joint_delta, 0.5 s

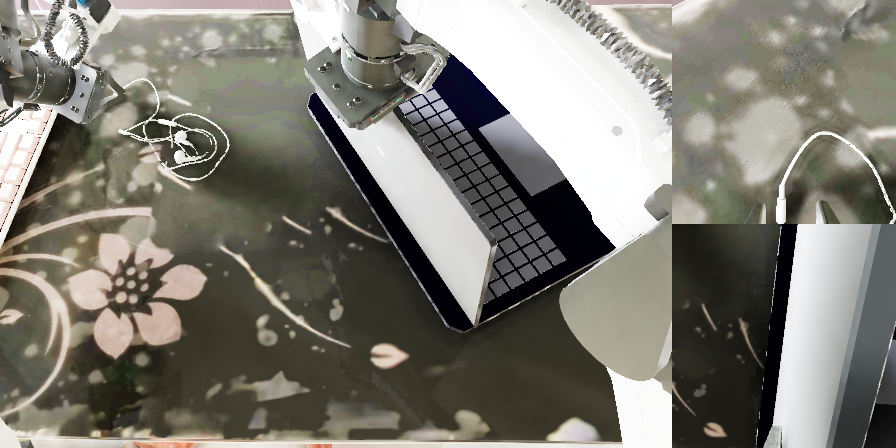R joints 38 121 129 -87 8 0, 361 -31 205, 24 1 -97, 59 -80 14, 9. L joints 10 127 89 -24 24 36, 522 307 30, 51 -32 -80, -52 -85 1, 27. Camera -13 -15 691, 45 3 -89, 1 -100 -3

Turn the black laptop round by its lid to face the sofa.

R494453480506436274491 L500500500500500500501
